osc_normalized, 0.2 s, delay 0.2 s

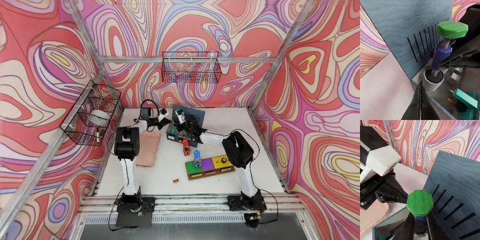R 487 82 148, 75 58 -31, 61 -79 -1, 20. L 502 136 112, 34 -86 -39, -93 -37 1, 0. Camera -121 64 886, 64 -1 -77, -1 -100 0

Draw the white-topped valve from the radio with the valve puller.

[-0.002, -0.001, -0.017, -0.006, 0.008, -0.001, 0.93, 0.000, 0.000, 0.000, 0.000, 0.000, 0.000, 1.00]
